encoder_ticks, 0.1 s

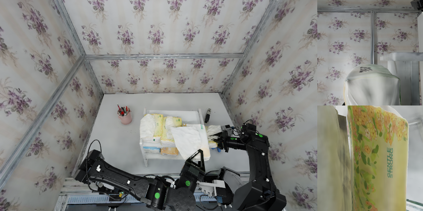R joints -26 56 47 -77 -59 13, 184 -233 204, 42 75 -50, -35 -38 -86, 22. L joints -110 84 73 11 -76 89, 32 -89 389, 83 -55 0, 0 0 -100, 37. Camera -131 69 876, 64 -2 -77, -2 -100 1
1748,2684,2588,1171,1373,2191,22,802,3006,2877,2173,1186,3058,37

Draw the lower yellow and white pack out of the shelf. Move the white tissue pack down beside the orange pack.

1667,2694,2728,1180,1333,2276,0,705,2981,2858,2170,1175,3060,0
